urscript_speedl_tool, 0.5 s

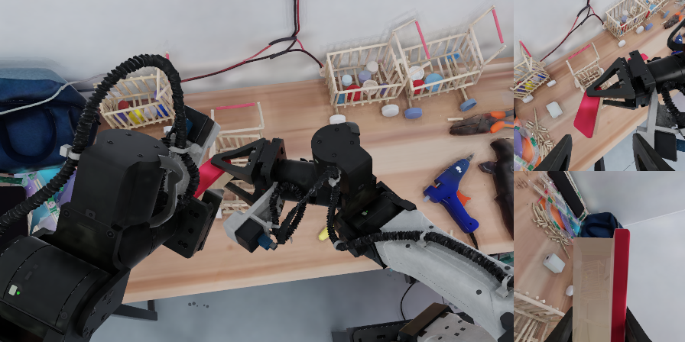R -48 629 220, -94 25 23, -16 -92 35, 40. L -74 525 165, 32 76 56, 88 -2 -48, 57. Camera 816, 0 94 33, 100 0 0

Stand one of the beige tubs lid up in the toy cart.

speedl(in_tool([-0.031, 0.047, -0.024, -0.18, 0.23, -0.43]), a=5) # right
rq_move(161) # right
speedl(in_tool([0.000, -0.001, -0.001, 0.01, 0.00, 0.01]), a=5) # left
rq_move(102) # left
